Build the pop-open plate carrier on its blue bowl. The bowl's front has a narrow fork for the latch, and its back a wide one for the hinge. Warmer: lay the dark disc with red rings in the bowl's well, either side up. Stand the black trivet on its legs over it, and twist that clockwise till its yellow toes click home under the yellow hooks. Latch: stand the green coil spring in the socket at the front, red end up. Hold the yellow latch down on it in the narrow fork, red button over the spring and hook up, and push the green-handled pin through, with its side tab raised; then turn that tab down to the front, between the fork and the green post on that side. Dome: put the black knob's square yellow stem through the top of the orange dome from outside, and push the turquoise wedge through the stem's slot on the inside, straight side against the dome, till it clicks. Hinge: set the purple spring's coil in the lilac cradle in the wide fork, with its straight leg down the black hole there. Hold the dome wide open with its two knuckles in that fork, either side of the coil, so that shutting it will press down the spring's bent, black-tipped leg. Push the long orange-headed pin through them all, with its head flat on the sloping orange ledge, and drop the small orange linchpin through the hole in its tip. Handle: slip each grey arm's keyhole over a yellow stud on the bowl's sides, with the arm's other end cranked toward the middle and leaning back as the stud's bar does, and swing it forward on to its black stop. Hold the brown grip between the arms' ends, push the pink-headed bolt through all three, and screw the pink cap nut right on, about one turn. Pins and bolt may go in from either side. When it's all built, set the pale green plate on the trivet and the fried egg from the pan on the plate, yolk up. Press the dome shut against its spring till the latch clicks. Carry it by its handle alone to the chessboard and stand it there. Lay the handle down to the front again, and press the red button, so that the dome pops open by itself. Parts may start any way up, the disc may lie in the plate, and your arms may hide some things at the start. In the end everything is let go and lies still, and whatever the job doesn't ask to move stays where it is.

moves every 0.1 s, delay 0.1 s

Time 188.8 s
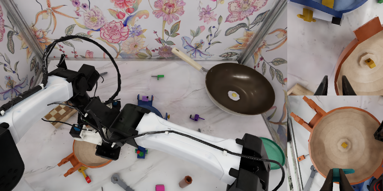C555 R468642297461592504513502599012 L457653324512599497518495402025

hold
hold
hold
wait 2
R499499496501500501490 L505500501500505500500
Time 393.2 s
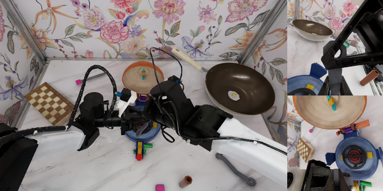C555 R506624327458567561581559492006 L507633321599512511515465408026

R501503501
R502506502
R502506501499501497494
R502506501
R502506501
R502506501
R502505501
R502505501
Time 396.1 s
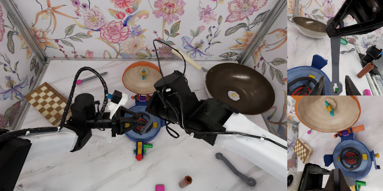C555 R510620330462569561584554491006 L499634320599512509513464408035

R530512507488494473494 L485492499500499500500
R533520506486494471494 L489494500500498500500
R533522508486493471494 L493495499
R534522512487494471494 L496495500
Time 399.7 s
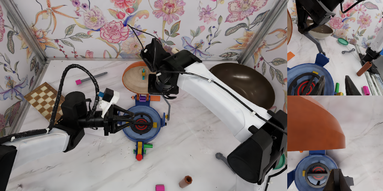C555 R519631351501590543600501497006 L494632320599512511515464408035

R497501500
R497501500
R497500500
R496499500
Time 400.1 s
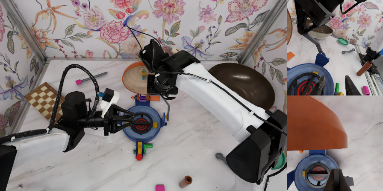C555 R518632351501590543600500497006 L494632320599512511515464408035

R495499500
R495500500
R495501499
R495501500
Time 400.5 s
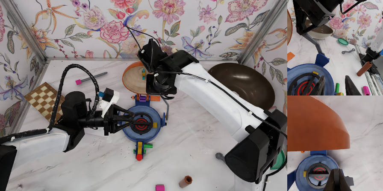C555 R517631351501590544600500497006 L494632320599512511515464408035

R495501500
R496501500
R497501500
hold
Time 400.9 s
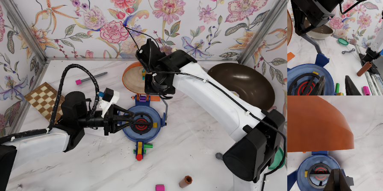C555 R516631351501590543600500497006 L494632320599512511515464408035

hold
hold
R499500499499500500509
R498500498
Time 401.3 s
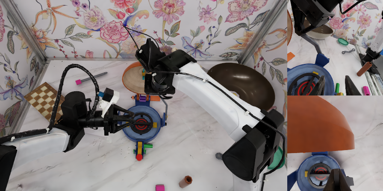C555 R516631351501590543600500497006 L494632320599512511515464408035

R498500498
R498500499
R498500500
R498499501
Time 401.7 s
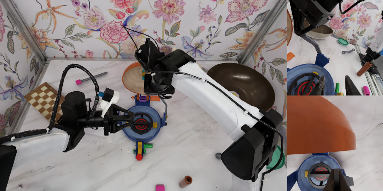C555 R516631351501590543600500497006 L494632320599512511515464408035

R498497500502500501500
R497495500504501501500
R498492498505501501500
R498490497507502502500
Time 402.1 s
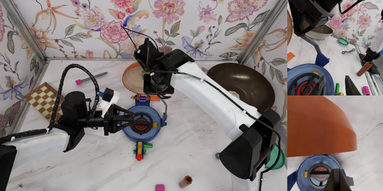C555 R515631351503590544600498497006 L494632320599512511515464408035

R498487494508502503500
R499483491509502504500
R498481488510502504500
R498479485510502505500
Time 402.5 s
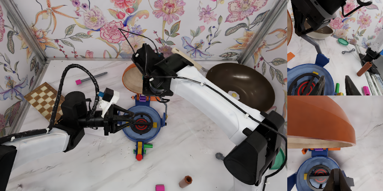C555 R516631350504587549600498495006 L494632320599512511515464408035

R498479480511502505500
R498479477510502505500
R498480475510502505500
R498483474510502505500
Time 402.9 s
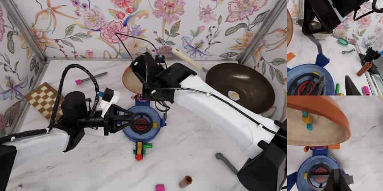C555 R515628345505582557600498494006 L494632320599512511515464408035

R499485474510502505500
R500487474510502505500
R500490474509502505500
R500493475509502505500
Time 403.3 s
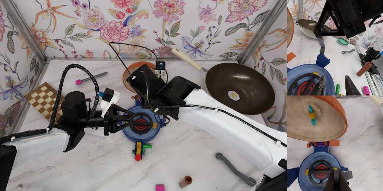C555 R515625338505576564600499493006 L494632320599512511515464408035

R500496475509501505500
R500498474508501505500
R500501474508501505500
R499503475507501505500
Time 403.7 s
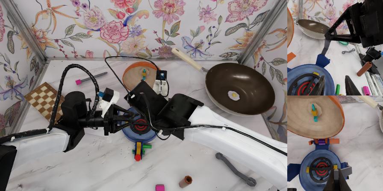C555 R515625331505570572600500492006 L494632320599512511515464408035

R499506476507501505500
R499508476507501505500
R499510477507501505500
R499512477506501505500
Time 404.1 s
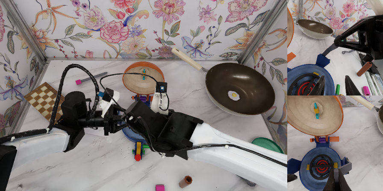C555 R514626324505563578600501492006 L494632320599512511515464408035

R498514479506501506500
R498517479505500506500
R499520479505500506500
R499523479503499505500
